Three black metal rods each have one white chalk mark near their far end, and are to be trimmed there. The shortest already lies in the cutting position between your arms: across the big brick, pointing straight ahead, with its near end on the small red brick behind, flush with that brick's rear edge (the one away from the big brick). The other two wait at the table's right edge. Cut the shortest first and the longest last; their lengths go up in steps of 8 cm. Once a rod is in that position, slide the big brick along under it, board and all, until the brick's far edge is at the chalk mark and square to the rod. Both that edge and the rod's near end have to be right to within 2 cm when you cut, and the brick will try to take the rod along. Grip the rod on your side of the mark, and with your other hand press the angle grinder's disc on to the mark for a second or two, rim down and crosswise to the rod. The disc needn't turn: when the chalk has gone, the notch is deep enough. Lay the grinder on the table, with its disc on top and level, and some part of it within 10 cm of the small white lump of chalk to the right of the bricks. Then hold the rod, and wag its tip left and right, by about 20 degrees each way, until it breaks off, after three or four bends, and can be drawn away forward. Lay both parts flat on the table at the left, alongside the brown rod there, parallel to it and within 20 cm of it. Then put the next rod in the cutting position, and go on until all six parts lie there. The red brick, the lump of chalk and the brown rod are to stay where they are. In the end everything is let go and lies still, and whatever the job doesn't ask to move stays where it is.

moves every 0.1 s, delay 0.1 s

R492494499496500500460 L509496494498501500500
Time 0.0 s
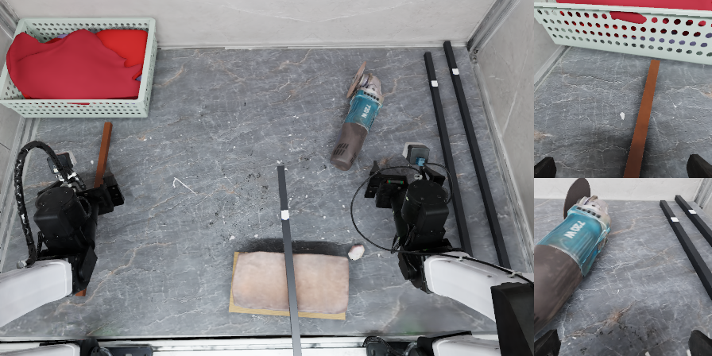C568 R571681330510542590599493492094 L404683324470547583595507530095

R484488497492499501460 L518491488497501499500
R469475496486498502474 L533482476495501498500
R461464496482499502494 L544476467493501498500
R451466489472500502500 L552478455488500497500
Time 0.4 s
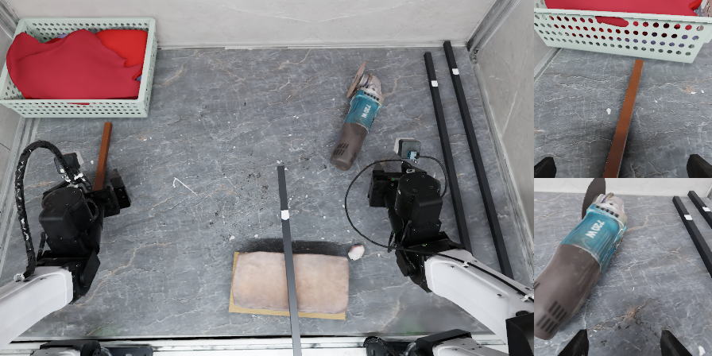C568 R561672331504548587600495498050 L414676321476547585597506524095

R448476479463501500500 L552482448484498498500
R445490470457501499500 L552485444481497498500
R446500465453502497500 L548488441480495500500
R446512460451502495500 L544494438479493502500
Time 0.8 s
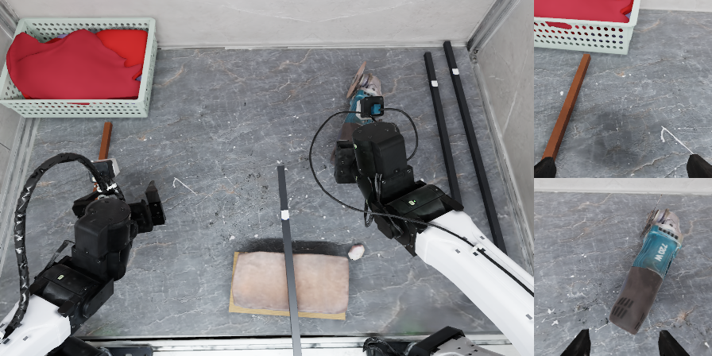C568 R537658331496571571600500506050 L440665308489557581599501513095

R444514458452501495500 L541496437481492503500
R448514458457501497500 L539499439482491504500
R453513459460501497500 L538500440484491504500
R467512463467501497500 L539500443486491504500
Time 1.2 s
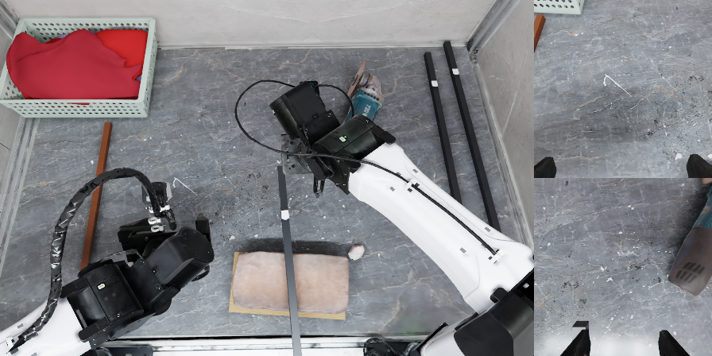C568 R515660326496592539600501509050 L465663291494572569600501508095

R475509467472501497500 L540500445488492503500
R491507471480501496500 L541504447489493503500
R500503478487502497500 L544507447488495502500
R506502482491501497500 L546510447487496502500
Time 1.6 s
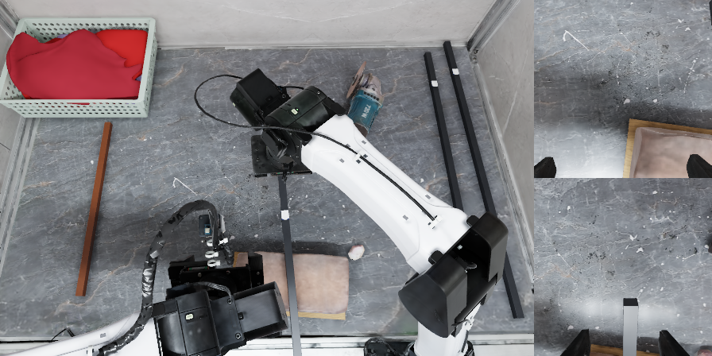C568 R507662321496598521600502508050 L487663274496579561600499507095

R506501487494501497500 L548512448487497502500
R505500490496501497500 L545512451487498503500
R504499492497501498500 L541512454488498504500
R503499494497500498500 L528510463490498505500
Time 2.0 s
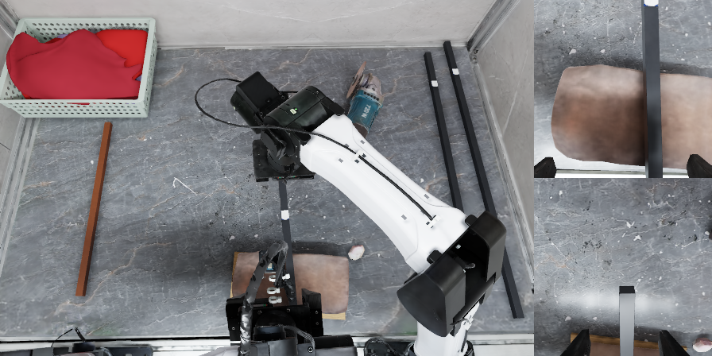C568 R508662318498599517600501507050 L509666259502586551600495506095

R501499496 L518508470492499506500
R500499498 L500505482495499507500
R500502499 L490503491497499508500
R500503500 L484503496499498509500
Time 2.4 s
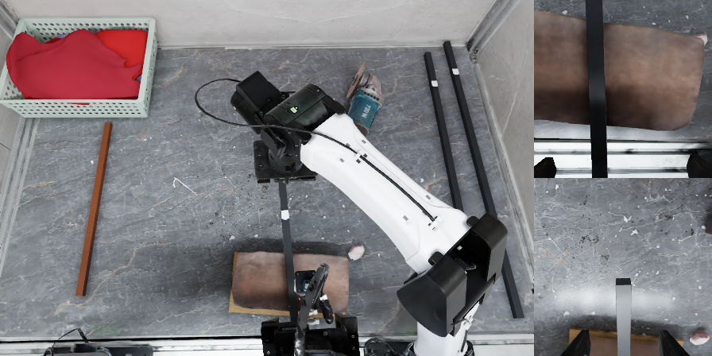C568 R509661317499599516600500507050 L517668252504589545600493506095

R499502501 L484502498500499508500
L485502498500499508500
L485503499500499508500
L487503499500499507500
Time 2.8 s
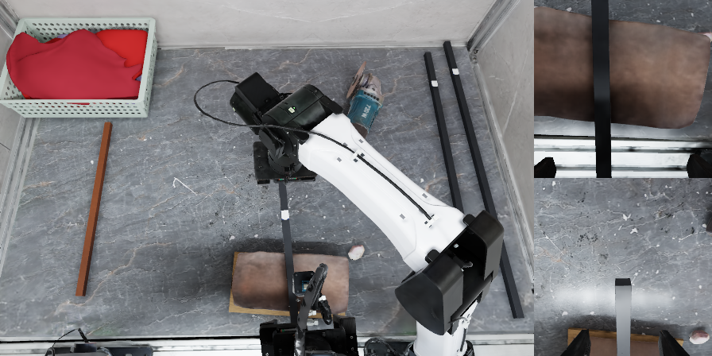C568 R509662317499599515600500507050 L516668252501590544600496507095

L490502499500500505500
L494500499500500503500
L497499499
hold
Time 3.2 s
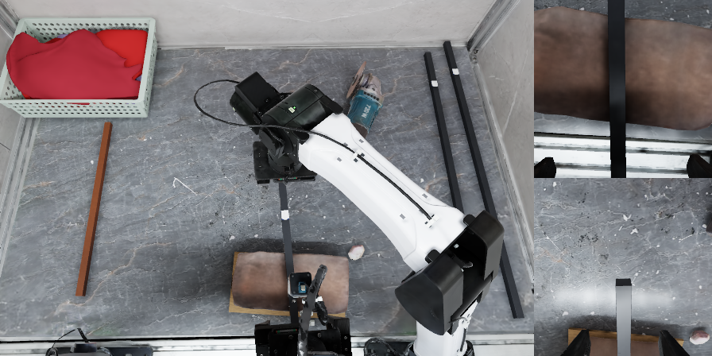C568 R509662317499599515600500507050 L513668252496590544600500507095

hold
hold
hold
R500512500 L502510506
R500523500 L502521513
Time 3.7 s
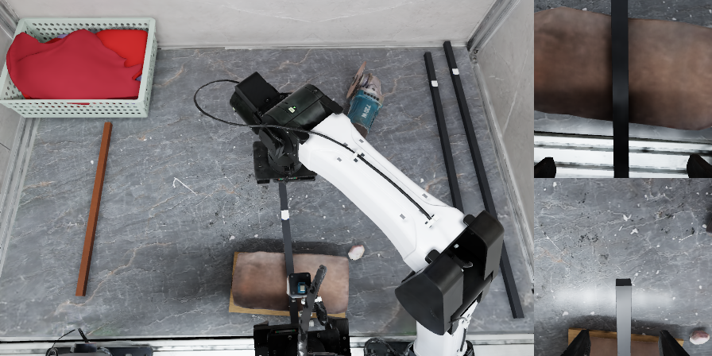C568 R508662318499599515600500507050 L513668252496590544600501507095

R500533499 L502533520
R500533500 L502541525
R498523502503500502500 L505535524
R497512503503500502500 L507533523
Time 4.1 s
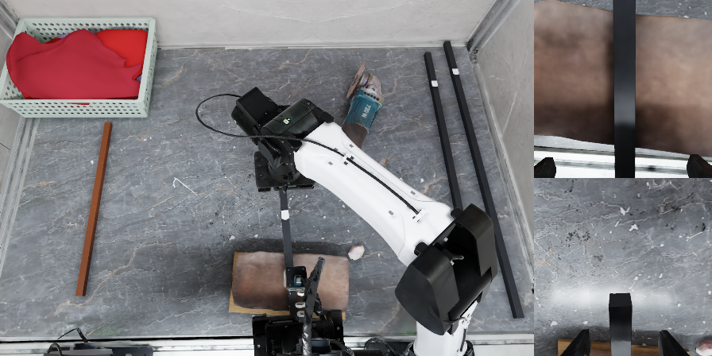C568 R509673317501599513600498507050 L512677256494590544600502508095

R498504502503500502500 L507535523
R499499502502500502500 L507535522
L507534521
R502499499501500501460 L506533524501498500500
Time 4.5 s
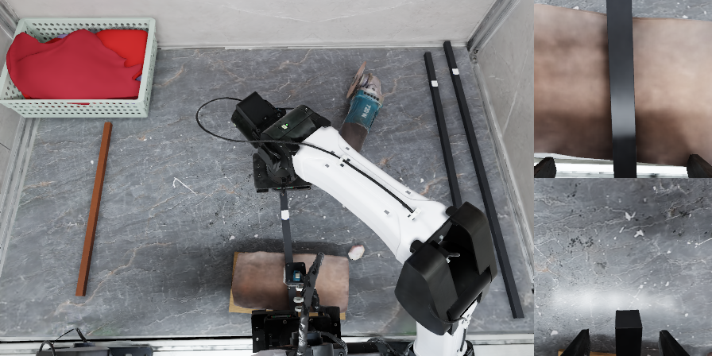C568 R508674318499599515600500507050 L512677257497590544600501504094

R503499498501500500460 L506532528502497499500
R503499498501500500468 L505531531503496499500
R502497498501500501486 L505531534504495499500
R502497499500500500487 L505530537505494499500
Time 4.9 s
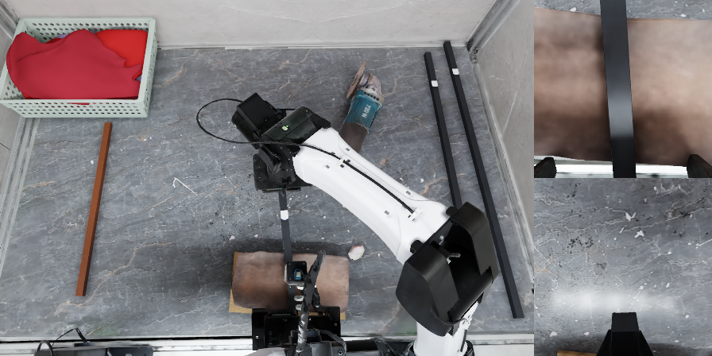C568 R508674318499599516600500508014 L512677257497590543600502502094

R502498499500500500487 L504530540506494499500
R502496498 L504529544507493499500
R502494498 L504528548508492498500
R502494499 L503527553510491498500
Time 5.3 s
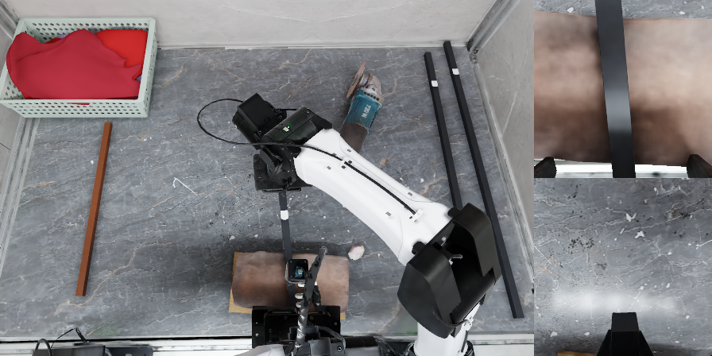C568 R508674318499599516600500508014 L512677258498591541600502500094

R502494499 L501526557512490499500
R500500500 L500500500500500500500
L500500500500500500500
L500500502
L500500504
L501499494501499500500
L502498485502498500500
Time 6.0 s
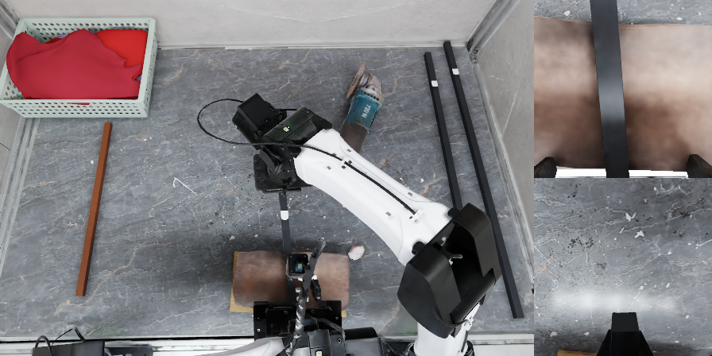C568 R508674318499599516600500508014 L513677259499591541600500502094

R500498500 L502507481503496500500
R500496500 L501518482504495500500
R500496500 L499527492504494500500
R500496500 L497531501505494500500
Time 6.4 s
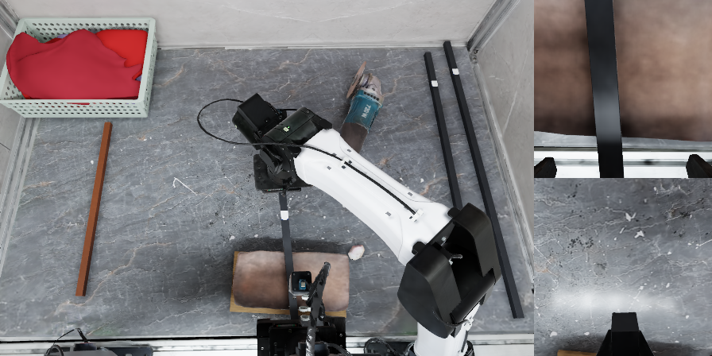C568 R508674318499599516600500508014 L514681251497591541600501504094

R500496500 L498522510505496499500
R500496500 L500511514505497498500
R500496500 L502502517505498497500
R499496501 L501500518506499498500
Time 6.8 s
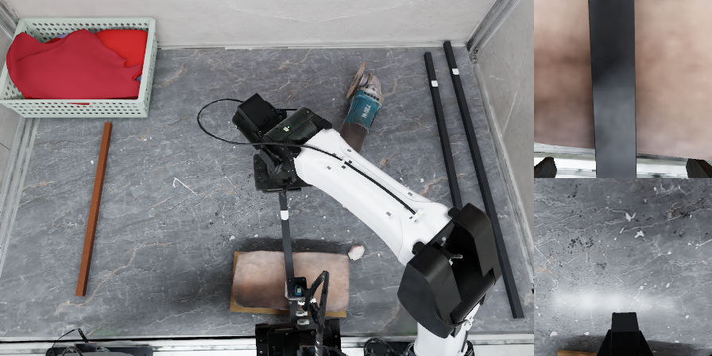C568 R508674318499599516600500508014 L513686252496591542600501507094

R499497501 L499500520506499499500
R499498501 L497500521506499499500
L497500522505499500500
L497499523505499500500
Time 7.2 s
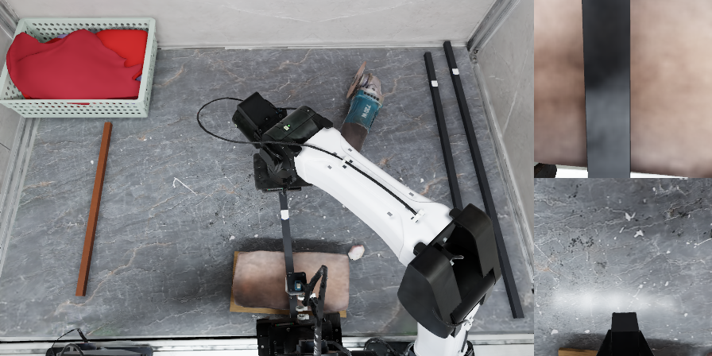C568 R508673318499599516600500508014 L514686254496590543600500508094

L496497528506499499500
L496497533507498499500
L495496540508497499500
L494495546509495498500
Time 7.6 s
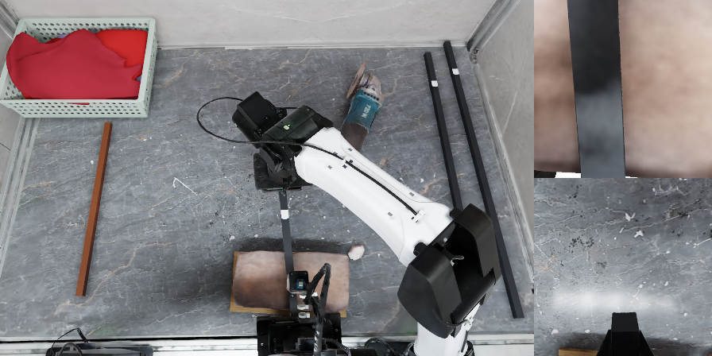C568 R508673318499599516600500508014 L514686255496590543600502504094

L494495552510494497500
L493494557512492497500
L490492560514492498500
L487490561515491500500
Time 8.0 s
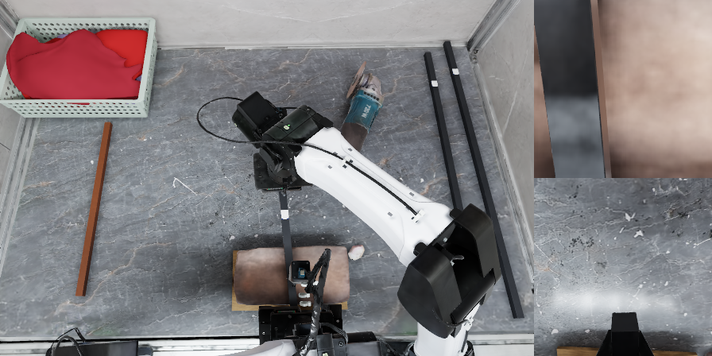C568 R508673318499599516600500508014 L515687259499591541600499504094

L486489560516492500500
L485489559517493501500
L485488558517493501500
L485488553517494502500
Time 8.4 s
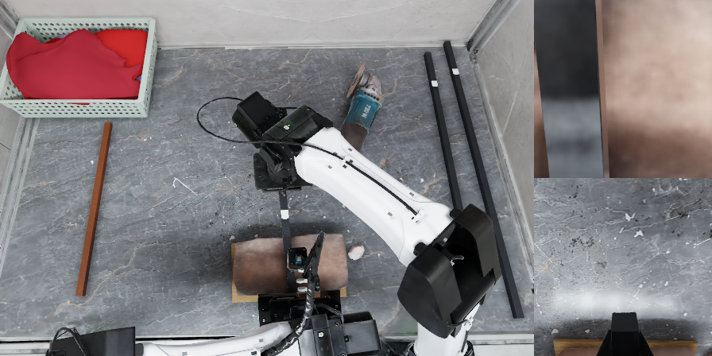C568 R508673318499599516600500508014 L515687264499591541600498506094

R500503500 L486488553517494502500
R500505500 L486488552517494502500
R500507500 L486487554518494502500
R500509500 L486487555518494502500
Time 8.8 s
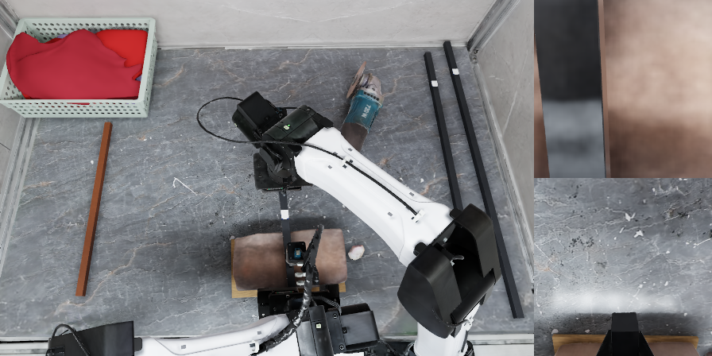C568 R508673318499599516600500508014 L514687266499591541600498506094

R500511500 L486487556518493502500
R500511500 L486487553518493502500
R500510500 L486487550518494502500
R500509500 L487487548518494502500
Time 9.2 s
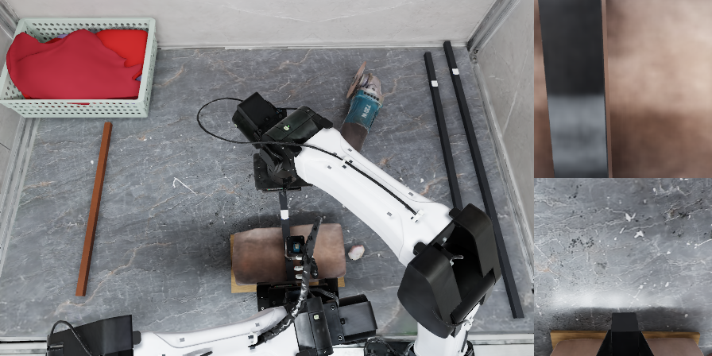C568 R508673318499599516600500508014 L514686268499591541600498506094

R500509500 L487487547518494502500
R500509500 L487487546518494502500
R500509500 L487487546518494502500
R500507500 L487487546518494502500
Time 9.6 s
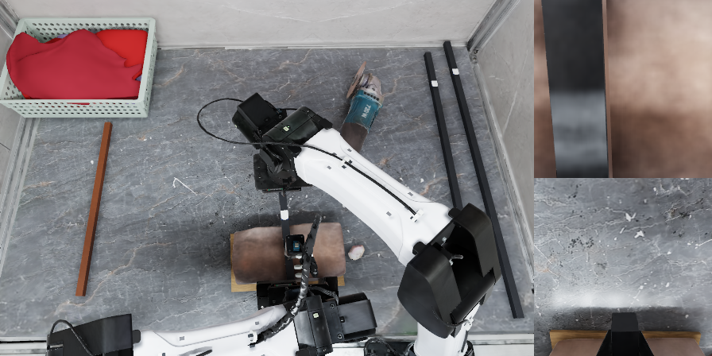C568 R508674318498599516600500508014 L514686269499591541600498506094

R500505500 L487487546518494502500
R501503500 L487487546518494502500
R501502500 L487487546518494502500
R501502500 L487487546518494502500
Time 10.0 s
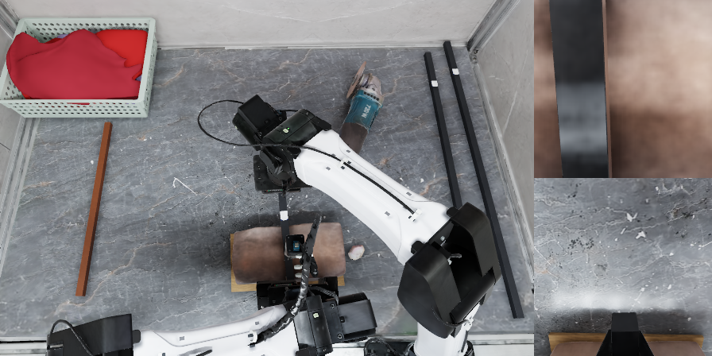C568 R508675318498599516600501508014 L514686269499591541600498506094

R501502499 L487487546518494502500
L487487546518494502500
L487487546518494502500
L487487546518494502500
L487487546518494502500
L487487546518494502500
L487487546518494502500
R501500500 L487487549518494502500
L486487553518494502500
L486487555518494502500
L485487557518494502500
R501500500500500500540 L485487557518494502500
R501500500500500500540 L485487556518494502500
R501500500500500500540 L486487553518493502500
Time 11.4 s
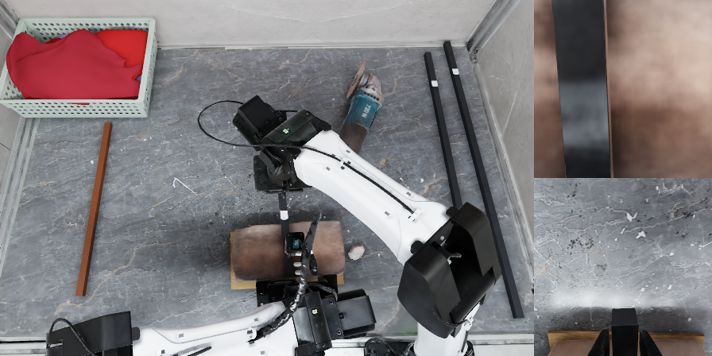C568 R508676317498599516600500508051 L514686270499591541600499506094

R500499500500500500540 L486488550518493502500
R500498500500500500537 L486488550518493502500
R500498500500500500519 L486488550518493502500
L486488550518493502500
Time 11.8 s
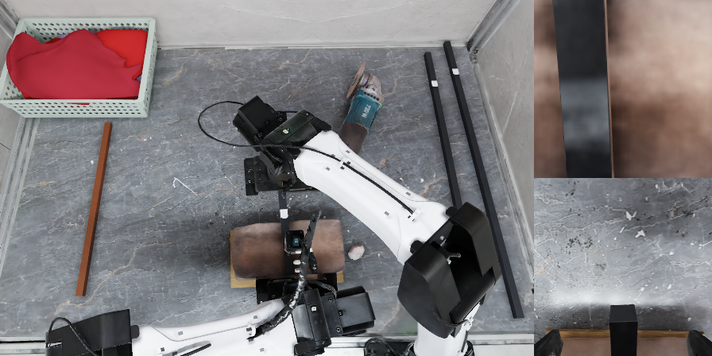C568 R508676317498599516600500508093 L514686271499591541600499506094

L486488550518493502500
L486488550518493502500
L486488550518493502500
R501487502503502498500 L490490519511495502500
R502476504505504495500 L495493488504498502500
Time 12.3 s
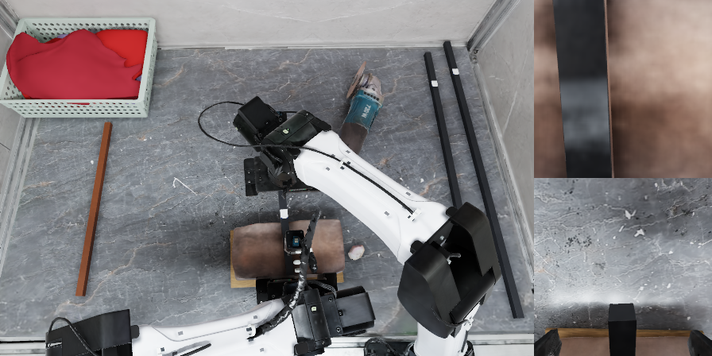C568 R509676317499599515600500508093 L514686271499591541600499506094

R511459513511510489500 L495487491513498502460
R520449521516514483500 L494482496521497503460
R542466534518518478500 L496479503528498502474
R562486545518521474500 L496477512532497501495
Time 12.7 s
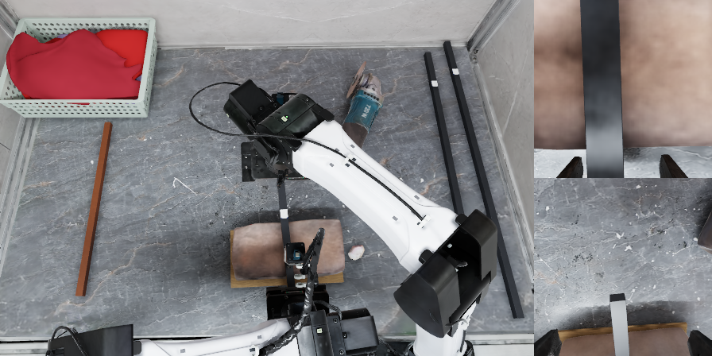C568 R510661324509595529600492497093 L513684266496586551600501506053

R574505552516522472500 L496477516534497501500
R579509562518522473500 L496478516535498501500
R569511560519519476500 L496482514527498501500
R558511556521516478500 L497485512519499500500
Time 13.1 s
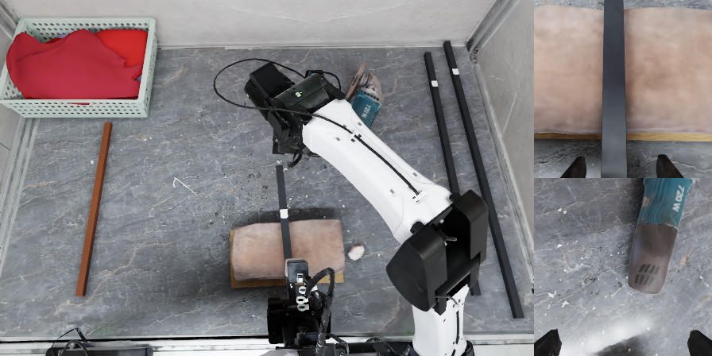C568 R533665339539585535592469474093 L513679267494569572600501507051

R539517542517510485500 L497489512512499500500
R525524528512505490500 L497491510509499500500
R513518516508502494500 L497494508507499501500
R506508512506501496500 L497495507506500501500
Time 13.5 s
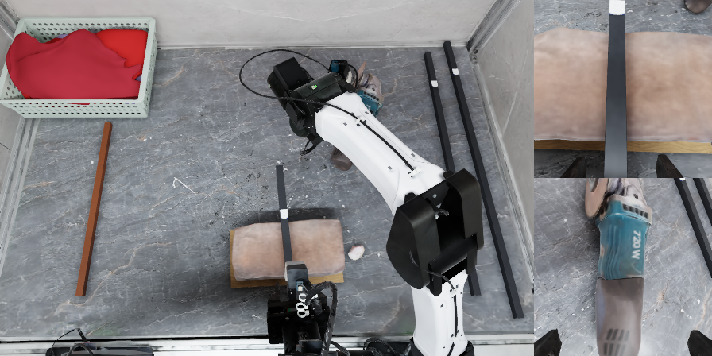C568 R542672348550577540586463464093 L512678269494564577600499509051

R503500510505501496500 L498496506505500501500
R503500507504501496500 L498498504503500501500
R504500506503501496500 L498500503
R504499506503501497500 L498502501
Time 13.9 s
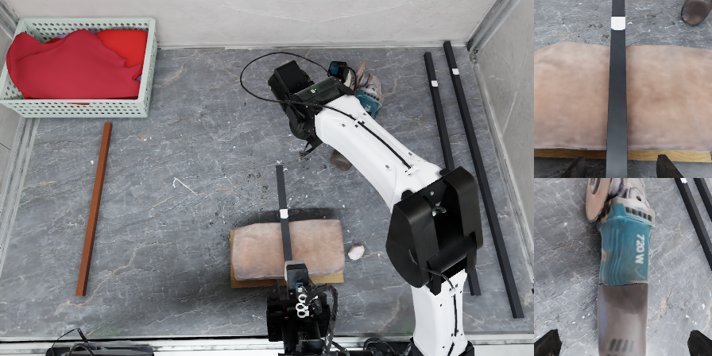C568 R542672349551576541585463463093 L512676270494561579600499508051

R503499505503500497500 L499502500
R501499503 L499503499
R501499502 L499502499
L499502499
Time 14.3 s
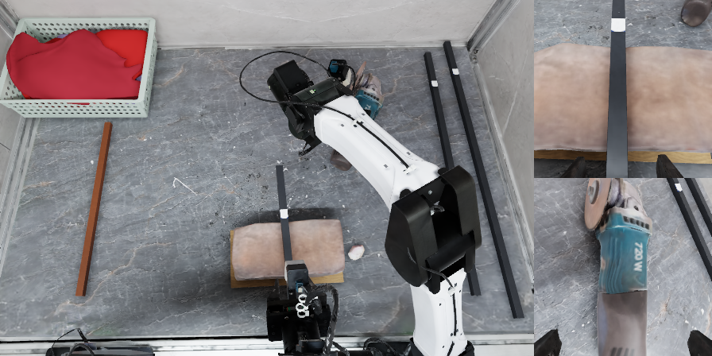C568 R543672351552573544584463462093 L512676270494560579600499508051

R501502499
R500502498
R501503498
R501502498
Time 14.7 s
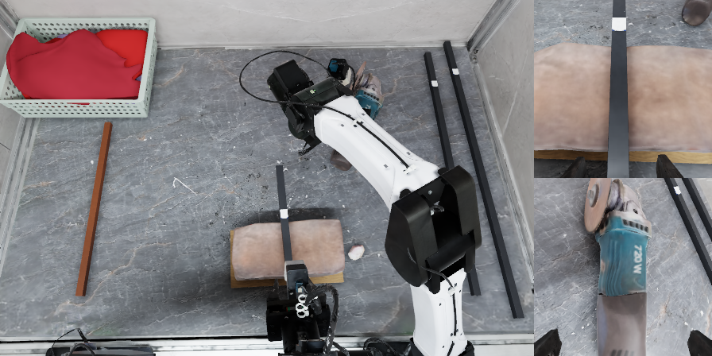C568 R543672351552573544584462462093 L512676270494560579600500508051

R500501498
hold
hold
R506507505
R512515510500501501500 L499501500498500501500
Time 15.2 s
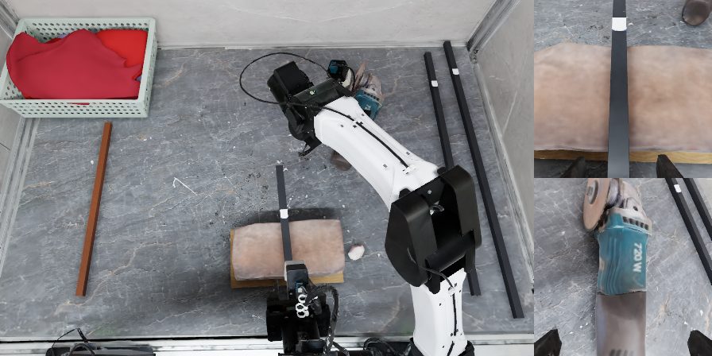C568 R543672350553573544584462462093 L512676270493560579600500508051

R518524516 L499501500498500501460
R522531522 L499501499498500501460
R521534523 L500501499498500500468
R517534523 L501501499498500500487
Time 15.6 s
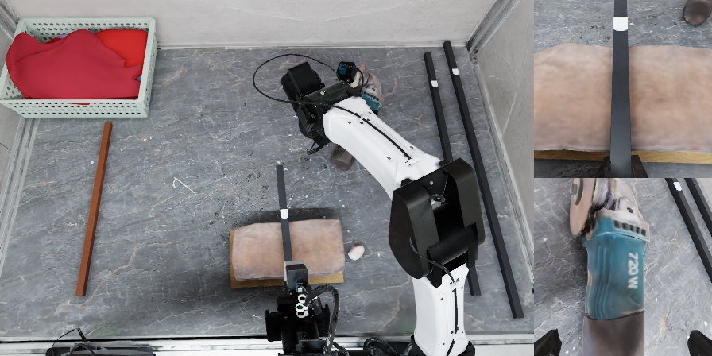C568 R551680355555573541583460460093 L512676270493560579600501508014

R509526519501498503500 L501501499498500500487
R503518516501498504500 L501501499498500500487
R500513513501498504500 L501500499
R500512510501498504500
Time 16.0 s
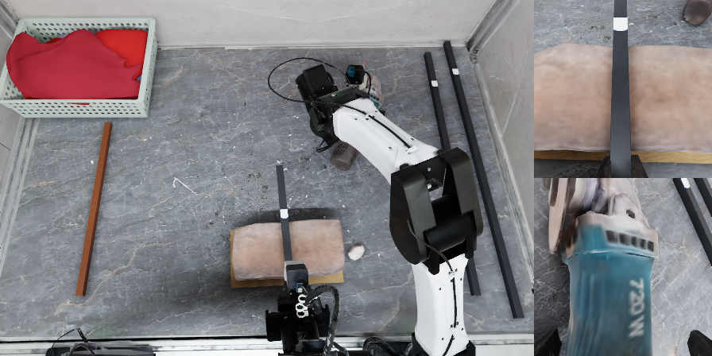C568 R556687359555572542582460460093 L512676270493560579600501508014

R497510508500498504500
R497508505500498504500
R496507503500499504500
R495505503500499504500
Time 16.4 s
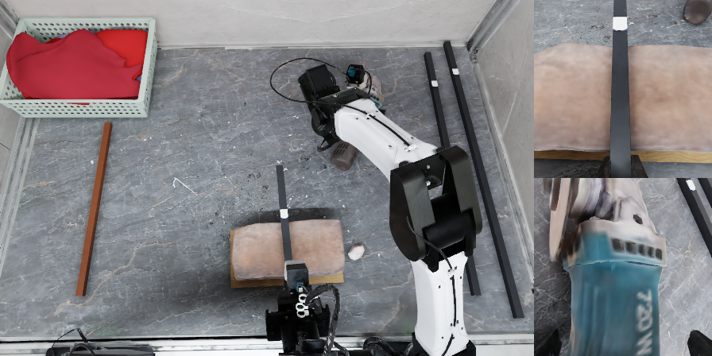C568 R556688360555572543583460461093 L512676270493561579600501508014

R496504502500499504500
R496504502500499504500
R496504502500499503500
R498503501
